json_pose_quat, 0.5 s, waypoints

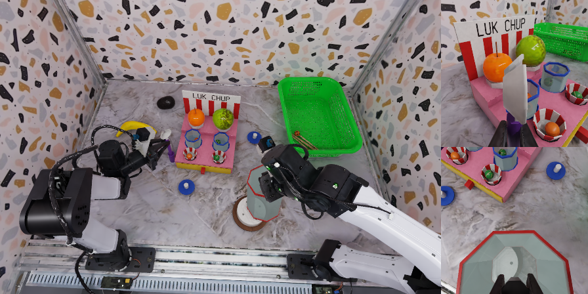R 193 -115 216, 51 24 -83, 47 -88 3, 20. L 347 203 128, 70 -70 -14, -71 -71 1, 12. Camera -102 14 843, 53 0 -85, 4 -100 2
{"right": {"position": [0.193, -0.115, 0.216], "rotation": [0.057, -0.926, -0.235, -0.288], "gripper": 0.020}, "left": {"position": [0.347, 0.203, 0.128], "rotation": [0.256, 0.699, -0.286, 0.604], "gripper": 0.012}}

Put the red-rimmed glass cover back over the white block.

{"right": {"position": [0.184, -0.086, 0.227], "rotation": [0.064, -0.911, -0.227, -0.339], "gripper": 0.013}, "left": {"position": [0.347, 0.203, 0.127], "gripper": 0.005}}
